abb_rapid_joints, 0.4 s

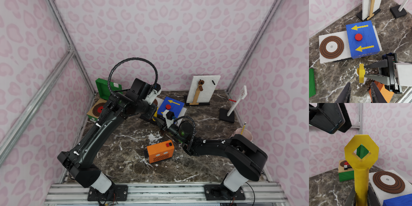R joints 46 96 41 61 -4 0, 322 51 242, 63 77 10, 77 -63 0, 16. L joints -37 90 110 -70 1 2, 307 71 337, 50 -41 -76, -64 -77 0, 31. Camera -111 64 887, 64 -1 -77, -1 -100 0
T_ROB_R: MoveAbsJ [45.9,95.6,41.1,61.0,-4.0,-0.5], vmax, fine, tool0;
T_ROB_R: g_MoveTo 16.5;
T_ROB_L: MoveAbsJ [-37.5,89.7,110.1,-69.9,0.8,1.8], vmax, fine, tool0;
T_ROB_L: g_MoveTo 31.4;

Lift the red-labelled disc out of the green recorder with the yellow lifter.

T_ROB_R: MoveAbsJ [46.1,95.8,41.1,60.4,-3.3,-0.6], vmax, fine, tool0;
T_ROB_R: g_MoveTo 0.0;
T_ROB_L: MoveAbsJ [-38.3,90.4,105.7,-64.7,-0.5,2.5], vmax, fine, tool0;
T_ROB_L: g_MoveTo 28.1;
